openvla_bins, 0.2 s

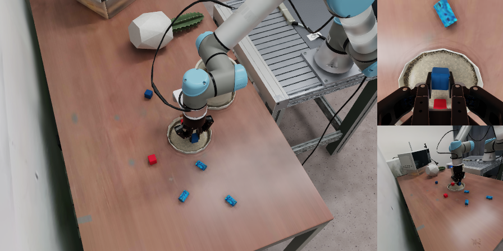R 18 40 1283, 0 54 84, -93 30 -19, 26. Camera 1153, 0 -54 -84

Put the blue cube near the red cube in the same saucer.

129 127 127 128 128 128 2
